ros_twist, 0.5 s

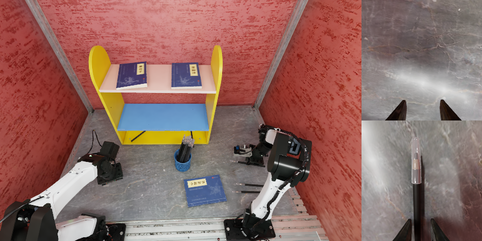R 306 -395 17, 4 20 -98, 98 -21 0, 23. L 218 281 75, 22 8 -97, 33 -94 -1, 41. Camera -125 -22 855, 66 -2 -75, -3 -100 0

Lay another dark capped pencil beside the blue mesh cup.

right_twist: {linear: {x: 0.001, y: 0.000, z: 0.000}, angular: {x: 0.00, y: 0.00, z: 0.01}}
right_gripper: {position: 0.023}
left_twist: {linear: {x: 0.000, y: 0.000, z: 0.000}, angular: {x: 0.00, y: 0.00, z: 0.00}}
left_gripper: {position: 0.042}
